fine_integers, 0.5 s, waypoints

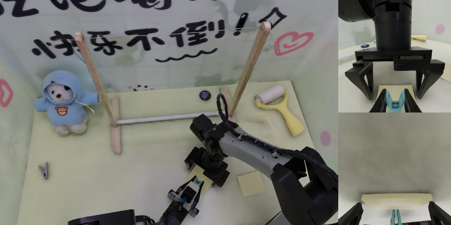R 196 -129 16, -26 22 -94, -65 -76 0, 93. L 169 -108 58, 75 -65 -11, -65 -76 -2, 26. Camera 32 -18 852, 43 -2 -90, -7 -100 -1
19578,-12894,1554,-28018,10297,4942,9295,16930,-10767,5769,19166,-7299,17297,2575

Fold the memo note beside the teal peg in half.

19547,-12825,1421,-28064,10336,5025,6798,16854,-10793,5257,19134,-7226,17265,2396
